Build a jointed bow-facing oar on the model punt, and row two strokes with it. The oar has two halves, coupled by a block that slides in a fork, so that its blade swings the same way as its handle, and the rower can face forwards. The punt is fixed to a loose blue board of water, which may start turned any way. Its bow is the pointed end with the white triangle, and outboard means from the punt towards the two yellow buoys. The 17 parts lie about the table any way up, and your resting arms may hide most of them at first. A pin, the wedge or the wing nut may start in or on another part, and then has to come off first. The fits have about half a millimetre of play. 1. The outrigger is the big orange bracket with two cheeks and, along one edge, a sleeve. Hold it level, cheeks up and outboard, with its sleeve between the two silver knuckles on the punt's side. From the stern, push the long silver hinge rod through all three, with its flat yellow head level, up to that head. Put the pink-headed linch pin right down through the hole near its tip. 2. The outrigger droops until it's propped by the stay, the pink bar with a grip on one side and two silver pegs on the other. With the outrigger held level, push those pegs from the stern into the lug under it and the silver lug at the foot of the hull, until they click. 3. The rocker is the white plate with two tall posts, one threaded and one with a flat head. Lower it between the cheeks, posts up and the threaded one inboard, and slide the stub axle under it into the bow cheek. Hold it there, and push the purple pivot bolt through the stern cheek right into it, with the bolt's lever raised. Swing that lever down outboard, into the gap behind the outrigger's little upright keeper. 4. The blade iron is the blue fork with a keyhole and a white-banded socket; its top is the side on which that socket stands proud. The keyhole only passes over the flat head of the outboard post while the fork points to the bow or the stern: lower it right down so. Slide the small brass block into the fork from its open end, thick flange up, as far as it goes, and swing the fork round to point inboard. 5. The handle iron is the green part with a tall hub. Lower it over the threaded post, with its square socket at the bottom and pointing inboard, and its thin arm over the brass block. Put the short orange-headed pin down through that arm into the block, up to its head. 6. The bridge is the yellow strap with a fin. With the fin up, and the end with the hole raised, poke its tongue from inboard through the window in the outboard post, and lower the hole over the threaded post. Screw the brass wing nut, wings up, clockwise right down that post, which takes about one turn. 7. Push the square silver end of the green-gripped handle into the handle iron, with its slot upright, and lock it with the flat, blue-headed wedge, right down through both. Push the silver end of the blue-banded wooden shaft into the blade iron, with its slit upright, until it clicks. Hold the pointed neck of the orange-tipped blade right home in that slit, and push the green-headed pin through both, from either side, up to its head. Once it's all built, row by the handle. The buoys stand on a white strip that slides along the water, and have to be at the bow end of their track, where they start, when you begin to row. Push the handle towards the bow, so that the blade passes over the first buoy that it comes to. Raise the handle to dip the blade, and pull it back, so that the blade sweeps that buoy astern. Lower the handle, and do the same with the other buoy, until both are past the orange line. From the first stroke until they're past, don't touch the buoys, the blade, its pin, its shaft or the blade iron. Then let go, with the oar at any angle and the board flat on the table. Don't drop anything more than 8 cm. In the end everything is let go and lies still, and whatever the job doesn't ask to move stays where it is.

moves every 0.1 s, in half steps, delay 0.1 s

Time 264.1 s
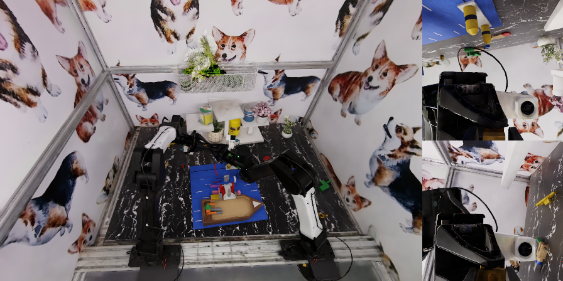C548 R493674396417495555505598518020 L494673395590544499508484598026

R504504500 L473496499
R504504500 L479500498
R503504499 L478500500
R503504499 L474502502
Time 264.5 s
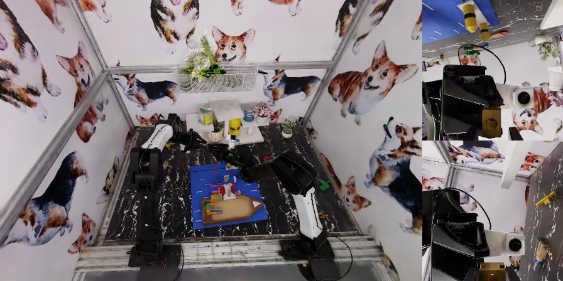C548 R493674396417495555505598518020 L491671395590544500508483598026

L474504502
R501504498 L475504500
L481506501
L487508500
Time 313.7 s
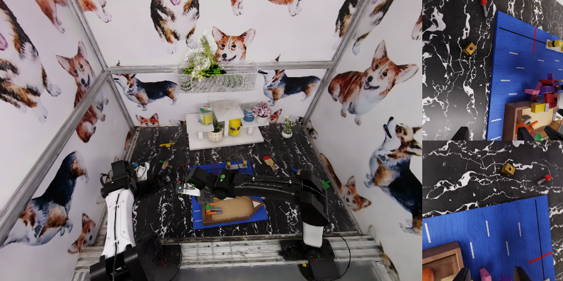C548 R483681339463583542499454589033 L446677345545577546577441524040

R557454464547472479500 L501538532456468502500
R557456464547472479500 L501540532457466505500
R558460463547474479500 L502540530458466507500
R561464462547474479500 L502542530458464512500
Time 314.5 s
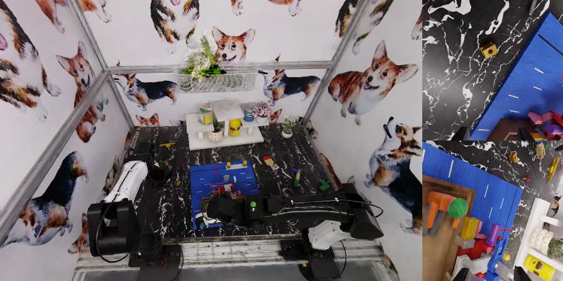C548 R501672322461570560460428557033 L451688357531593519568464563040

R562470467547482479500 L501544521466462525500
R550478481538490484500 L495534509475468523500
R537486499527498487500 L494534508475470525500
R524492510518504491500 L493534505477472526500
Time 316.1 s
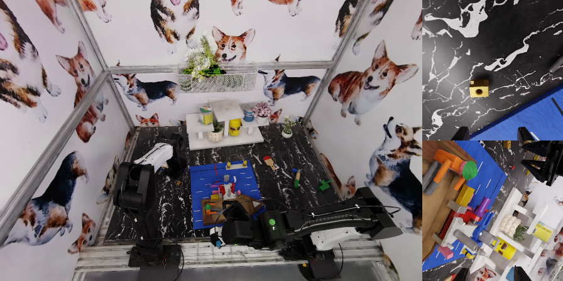C548 R509668317462559571448422536033 L456700368503600505548494587040

L485510481491498509500
L487510482491498509500
L489510483491498509500
L491508486493500505500
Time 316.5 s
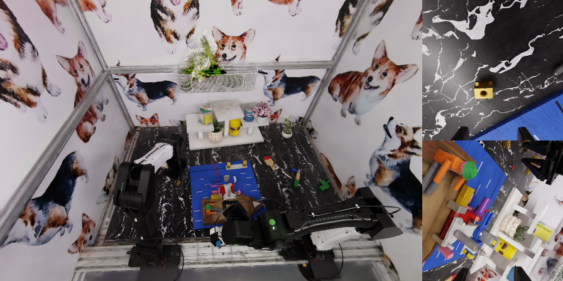C548 R509668317462559571449422536033 L455700367500600503548498588040

L496504491
L498502495
hold
hold
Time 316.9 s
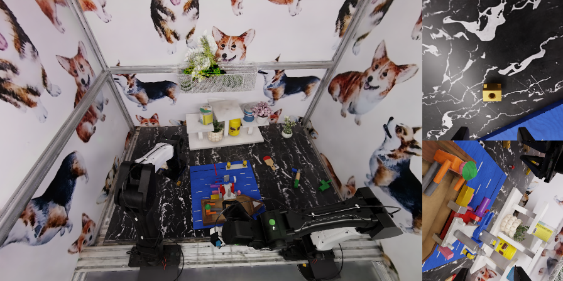C548 R509668317462559571449422536033 L454701366499600501548500588040

hold
L499520497
L498534499
L498540499501498498500
L500540504
L503534508
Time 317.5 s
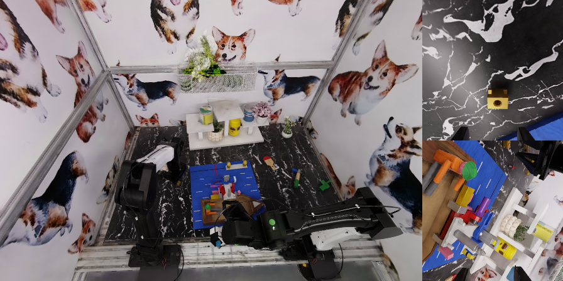C548 R509668317462559571449422536033 L454706365499600499548502588040

L503528511
L502522510
L503520508
L502522505
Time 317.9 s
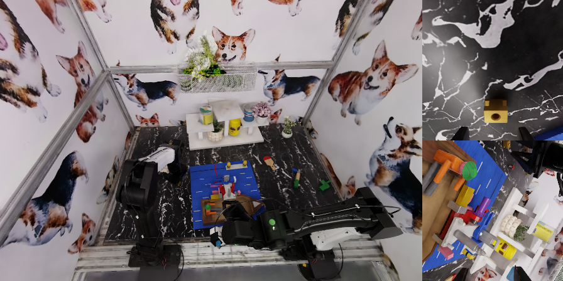C548 R509668317462559571449422536033 L454709365499600500548500588040

L503524504
L503524504
L503518504
L502512505
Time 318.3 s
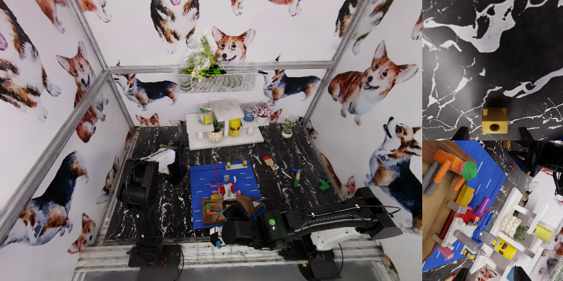C548 R509668317462559571449422536033 L454711365499600500548500588040

L501508503
L501506503
L502506501
L502506501
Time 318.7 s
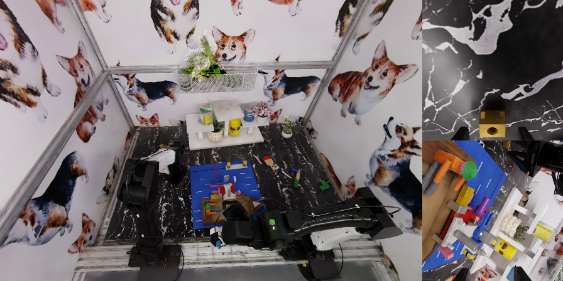C548 R509668317462559571449422536033 L454712366499600501548500588040

L500506500
L501504498
hold
hold
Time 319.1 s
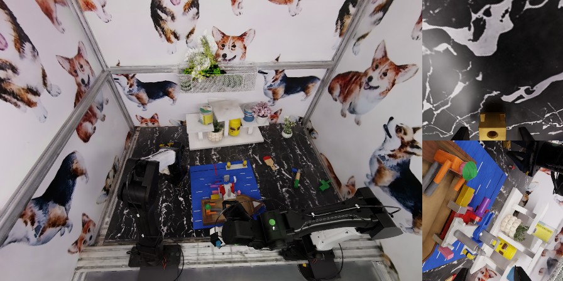C548 R509668317462559571449422537033 L454712366499600501548500588040

hold
hold
L500500500499500497460
L500500500499500497460
L500500500501500498482
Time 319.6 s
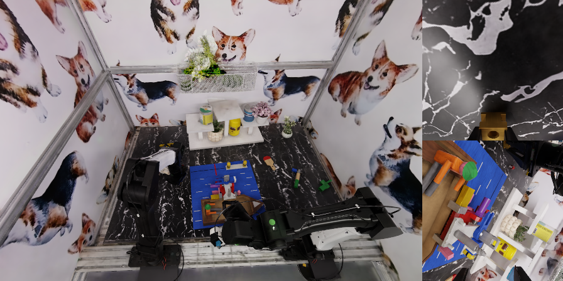C548 R509668317462559571449422537033 L455712366500600501548499588019

L497500501500500500482
L497500501500500500481
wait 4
L497482501
L500464500
L500452500500514500490
L503442504502528501490
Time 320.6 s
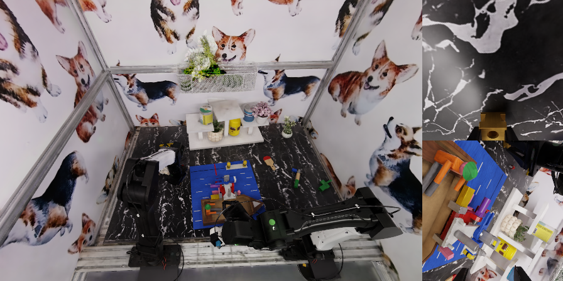C548 R509668317462559571449422537033 L455711365500600499548501588020

L512440504504542500490
L518442500506552501490
L526446498507556499490
L531448496507560499490
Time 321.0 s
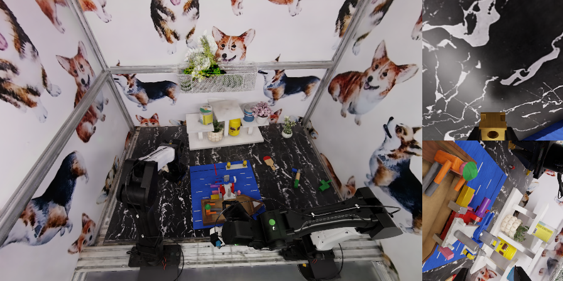C548 R509668317462559571449422537033 L455707364500600498564502577020

L537450499507560499490
L537450499509560500490
L537450499509560500490
L537452499509560500490
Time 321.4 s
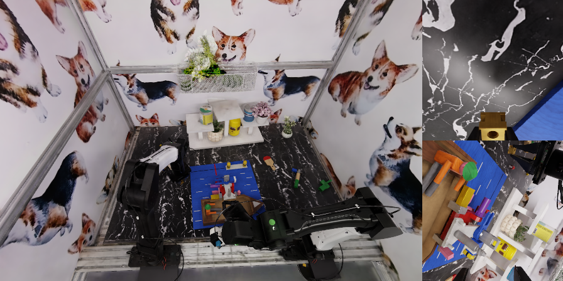C548 R509668317462559571449422537033 L460704363500600497583502556020

L537452499510560498490
L536454501510560498490
L537454499510562498490
L538452500510562498490
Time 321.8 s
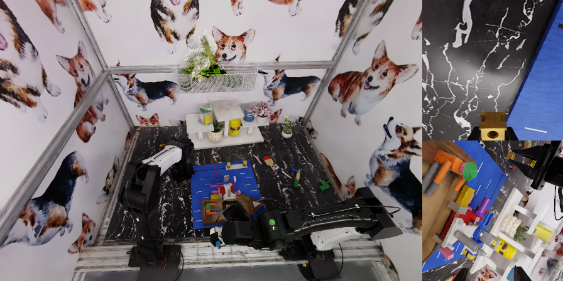C548 R509668317462559571449422537033 L465702361499600497595501531020

L540452501510562498490
L538452500510560498490
L538454500510560498490
L538454497510560498490
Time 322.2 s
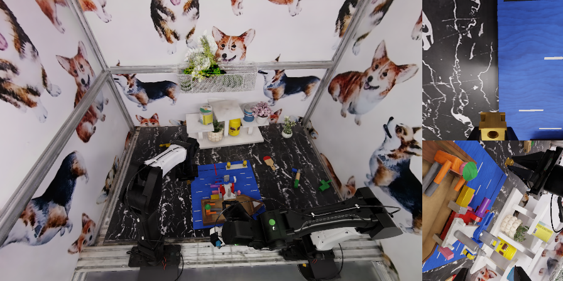C548 R509668317462559571449422537033 L470700360499600497600501503020

L538454497510560498490
L538454500511560497490
L538454500511560497490
L538454500511560497490
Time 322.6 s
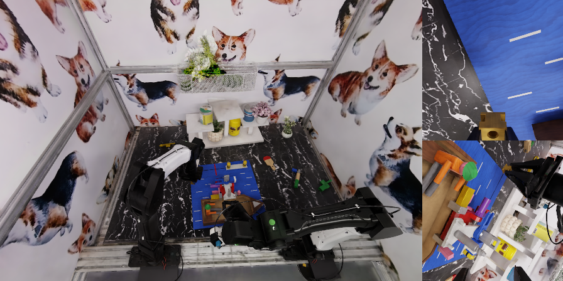C548 R509668317462559571449422537033 L475698358499600498597500475020

L539454498511560497490
L539456498511560497490
L539456498510560498490
L539458498510560498490
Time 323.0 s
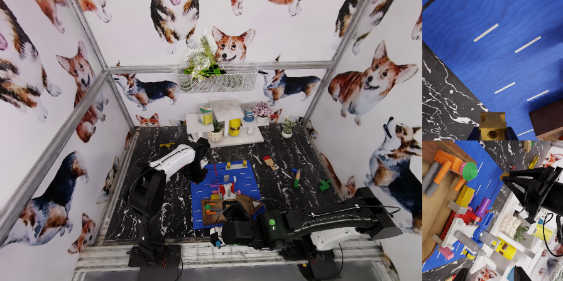C548 R509668317462559571449422537033 L480695357499600498586500449020

L541458499510560498490
L539464498508560497490
L539466498507560499490
L540470496507560499490
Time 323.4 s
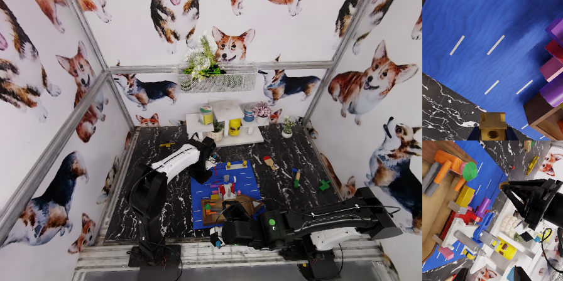C548 R509668317462559571449422537033 L486692356500600500569500427020

L540474496505562498490
L540482496504560500490
L530486500504544500490
L530488500504542500490
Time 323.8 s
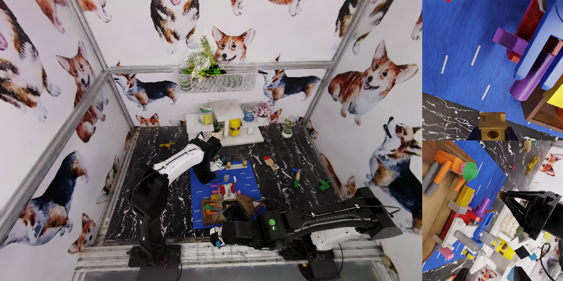C548 R509668317462559571449422537033 L491690354500600501547501412020

L530488500504538500490
L530488502504538500490
L526488502505530498490
L523492503504528497490
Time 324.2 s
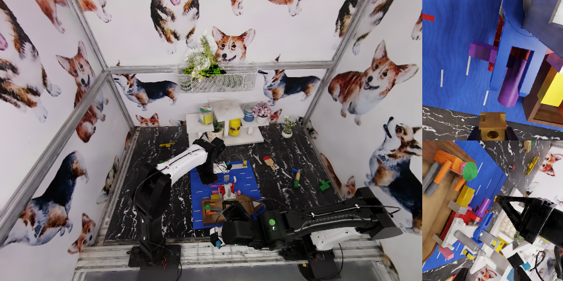C548 R509668317462559571449422537033 L493691354500600501532502405020

L524494506504528497490
L529496506505532498490
L530498507505532498490
L526492507506524497490
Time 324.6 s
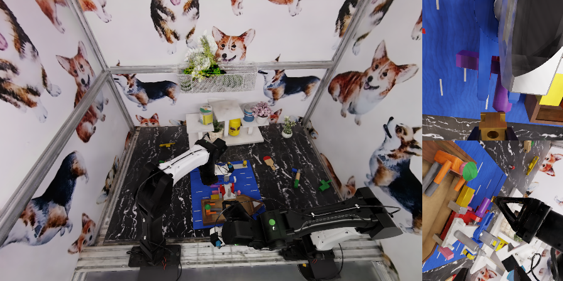C548 R509668317462559571449422537033 L494692353499600500520501402020

L521488511506516497490
L517488511506508497490
L518488509506506497490
L516488508505504496490
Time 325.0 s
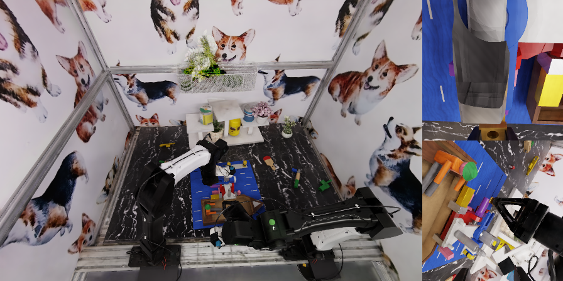C548 R509668317462559571449422537033 L495692353499600501516501401020

L516488508505504496490
L514490507505504496490
L510494503
L506498501
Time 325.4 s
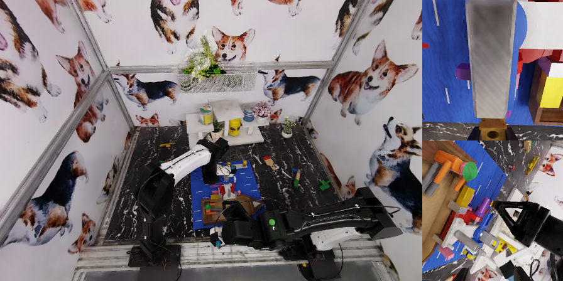C548 R509668317462559571449422537033 L496691354500600502514502401020

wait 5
L503500499
L507498499
L510498498499500497490
L513498498
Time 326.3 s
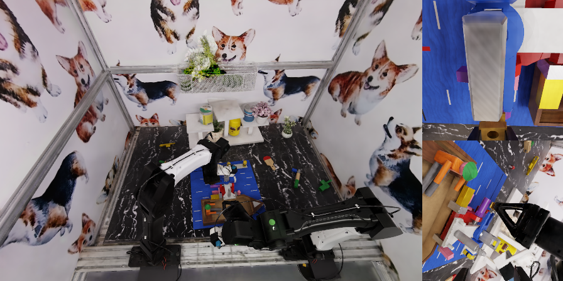C548 R509668317462559571449422537033 L497690354501600503513503401020

L508500497
L506502497
L502502496
L500502496
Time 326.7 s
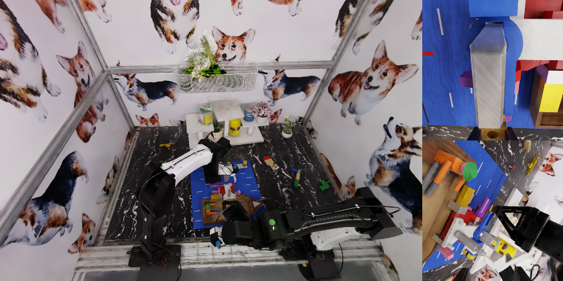C548 R509668317462559571449422537033 L498690355501600504513503401020

L500502496
L500504496
L500502496
L500502496
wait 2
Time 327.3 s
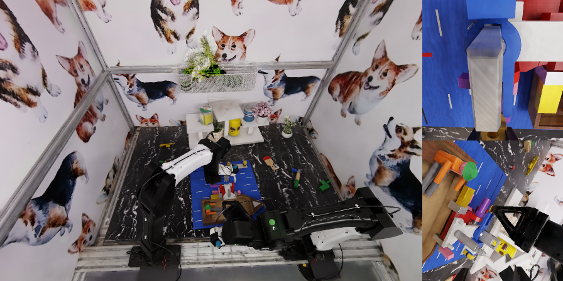C548 R509668317462559571449422537033 L499690354502600503513503401020

L503502499497498501490
L505504498497496501490
L507504499
L507502499
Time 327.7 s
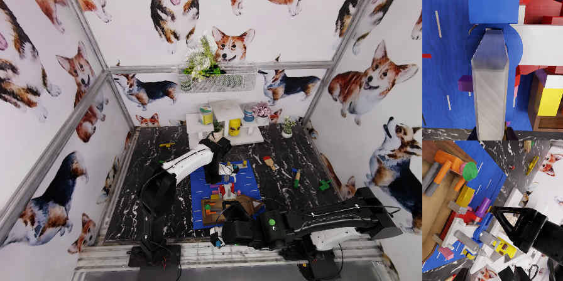C548 R509668317462559571449422537033 L499691354502600502514502401020

L509498500
L510498503
L506498501
hold
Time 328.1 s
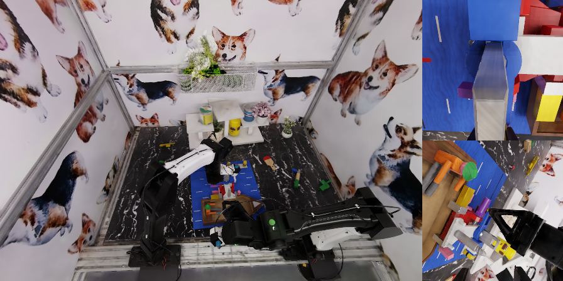C548 R509668317462559571449422537033 L501691355502600502515502401020

hold
hold
L506498501499502497490
L517500502501504494490
L523500503502504492490
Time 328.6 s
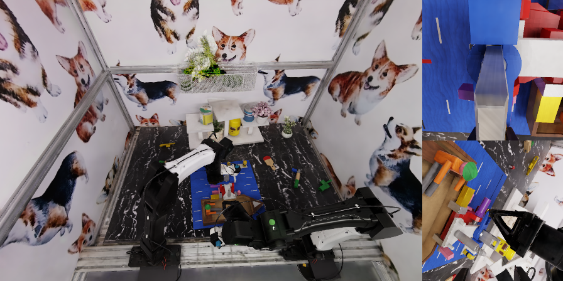C548 R509668317462559571449422537033 L501691355503600502515501401020

L525502504504504493490
L524500506504502493490
L523500508504502493490
L528498510504502493490
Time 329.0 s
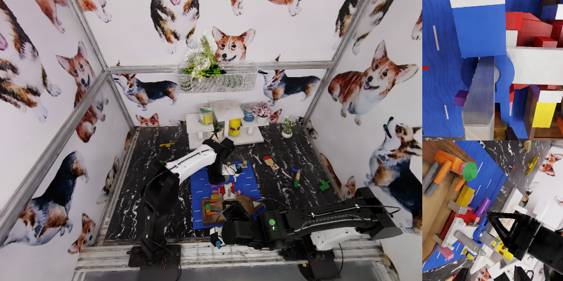C548 R509668317462559571449422537033 L503691354503600501514501401020

L531498510504502493490
L529498509504502493490
L520500506
L512500504
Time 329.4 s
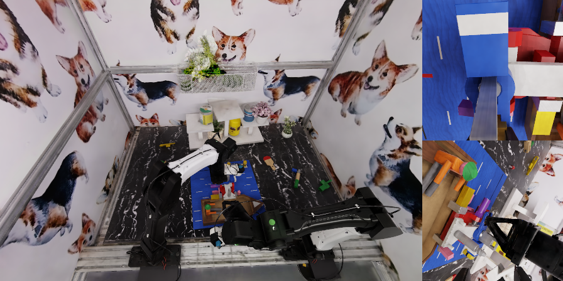C548 R509668317462559571449422537033 L506691355505600502514501401020

L512500504
L512498504
L512498504
L511500506
L509500505
L505500503
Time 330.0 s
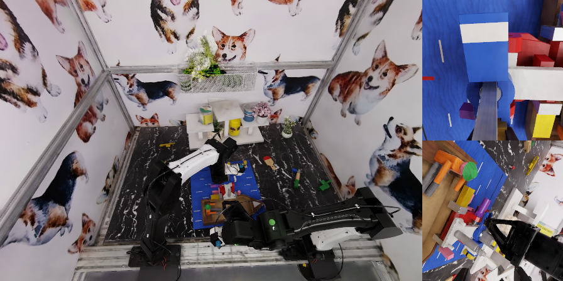C548 R509668317462559571449422537033 L507691355506600503513502401020

hold
hold
L503500499500490500490
L504498497497480501490
L505498496496472503490
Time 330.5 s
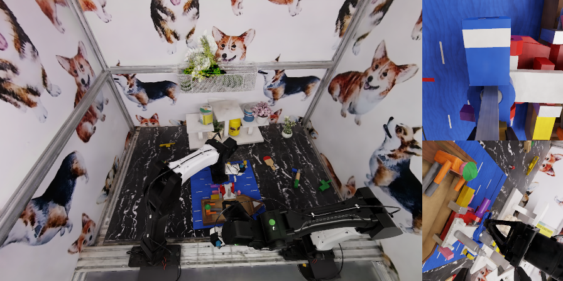C548 R509668317462559571449422537033 L507691355506600503517502401020

L505498494496468503490
L505498494497468501490
L505500496500468500490
L506500497500468500490
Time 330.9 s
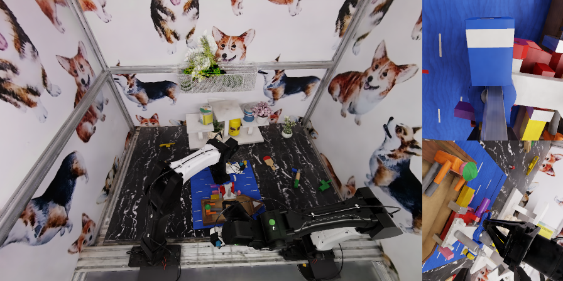C548 R509668317462559571449422537033 L507691354504600501531500405020

L506500497503468499490
L506498497503468499490
L506500497503468499490
L506500497504468497490
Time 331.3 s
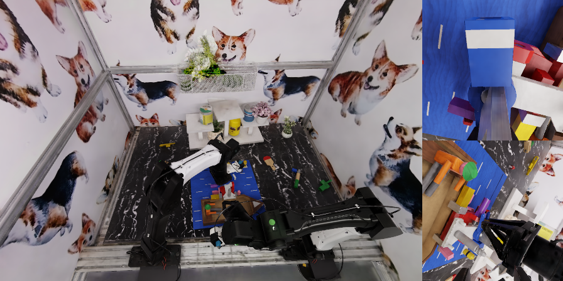C548 R509668317462559571449422537033 L508691353504600501545499411020

L506498497504468497490
L508498497504468497490
L508498497505468498490
L508498497505468498490
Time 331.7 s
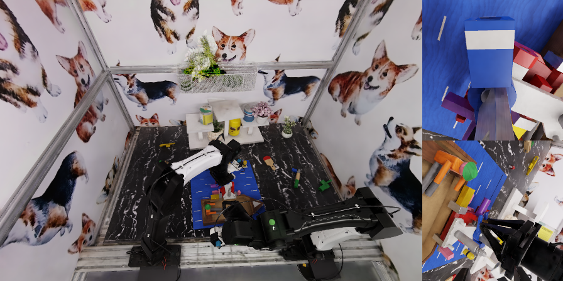C548 R509668317462559571449422537033 L509691352503600500558499418020

L508498497505468498490
L507498499506468497490
L507498499506468497490
L507498499506468497490
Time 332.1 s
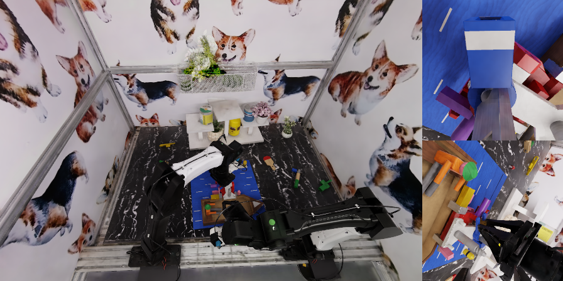C548 R509668317462559571449422537033 L509691351502600501569499428020

L509498500506468497490
L509498500506468497490
L509498500506468497490
L508498502506468497490
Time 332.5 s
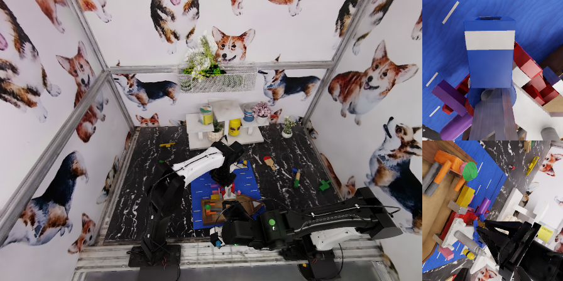C548 R509668317462559571449422537033 L510691350502600501579499439020

L508498502505468498490
L508498502505470498490
L508498502505468498490
L508498502505468498490
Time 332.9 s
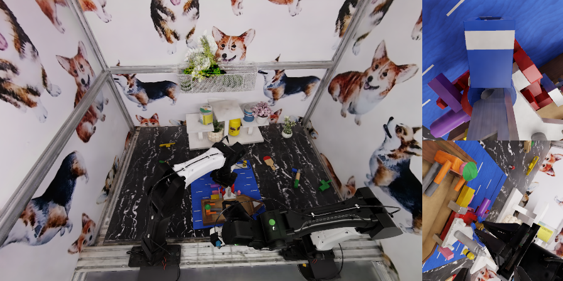C548 R509668317462559571449422537033 L511691349502600501587499452020

L507498504505468498490
L507498504504468500490
L507498504504468500490
L505498503504468500490
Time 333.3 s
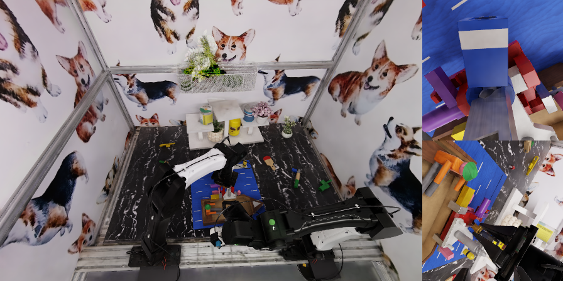C548 R509668317462559571449422537033 L513691349503600502594498465020

L504500505504468502490
L504500505504468502490
L504500505504468502490
L504500505504468502490
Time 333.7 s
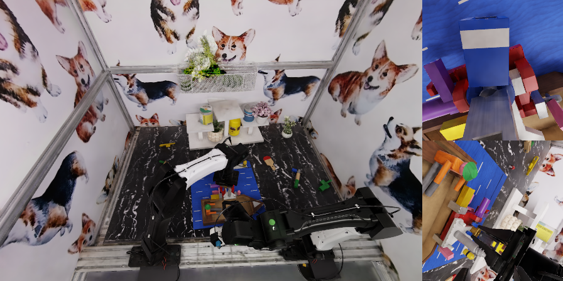C548 R509668317462559571449422537033 L514691349503600502598498480020

L504500505505470503490
L502500505505478503490
L499500506504486505490
L497500505503492504490
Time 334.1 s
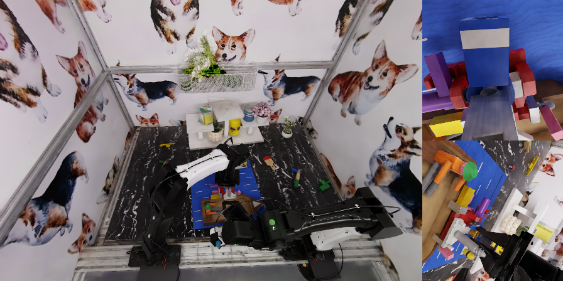C548 R509668317462559571449422537033 L515691348503600503600497491020

L497500505503496504490
L495500504
L495500506
L495500504
